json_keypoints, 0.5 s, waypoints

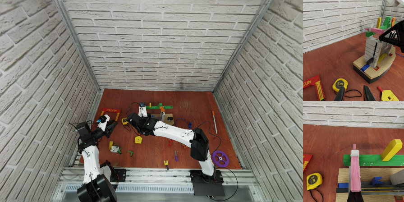R 339 104 206, 85 3 -52, 6 -100 4, 0. L 267 287 209, 75 -63 -22, -64 -77 0, 26. Camera -107 56 915, 62 -1 -79, 1 -100 2
{"right": {"points": [236.3, 99.5, 268.9, 337.9, 113.5, 205.9, 339.2, 93.6, 206.6]}, "left": {"points": [177.7, 361.8, 235.6, 252.6, 269.0, 209.1, 282.3, 304.5, 209.0]}}

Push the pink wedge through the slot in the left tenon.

{"right": {"points": [234.8, 98.0, 276.3, 337.6, 112.8, 215.3, 338.7, 92.8, 215.6]}}
